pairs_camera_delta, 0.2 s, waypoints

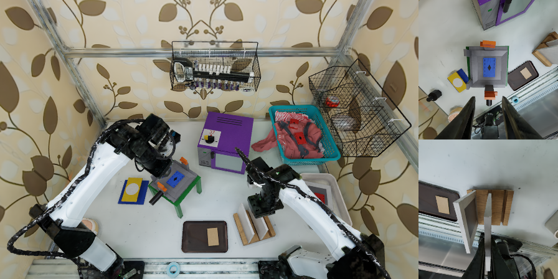R 177 259 772, -5 65 76, 96 -18 22, 7. L -157 101 739, 16 44 88, 81 46 -37, 42. Camera 907, -1 -63 -78

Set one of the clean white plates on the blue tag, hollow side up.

R: position x=-2 y=-55 z=-25 rotation rx=+16.6 ry=-5.0 rz=-11.6 grip=-7 | L: position x=+5 y=-6 z=-2 rotation rx=+1.1 ry=+1.2 rz=-0.3 grip=+1
